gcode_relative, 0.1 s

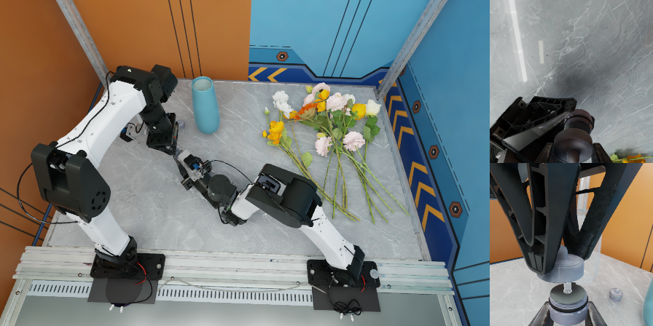R 296 182 125, 68 72 15, 71 -70 12, 25. L 294 194 176, -3 -13 -99, 100 6 -3, 29. Camera -139 -12 837, 51 0 -86, 3 -100 2

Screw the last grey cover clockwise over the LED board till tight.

T1 G91 G1 X0.0 Y0.0 Z0.0 A0.0 B0.0 C0.0 S0.0
T2 G91 G1 X-0.2 Y-0.6 Z-3.0 A0.0 B0.0 C0.0 S15.6
